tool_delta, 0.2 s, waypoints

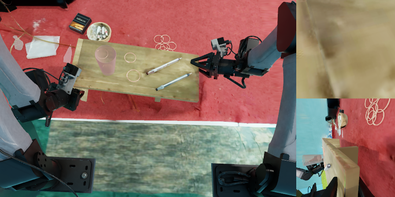R 162 715 359, -91 29 28, 28 96 -5, 31. L -272 718 251, 25 82 52, 91 -1 -42, 31. Camera 848, -2 96 30, 100 2 0

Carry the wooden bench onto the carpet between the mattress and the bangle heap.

R547491432498501486469 L553563510500508504469
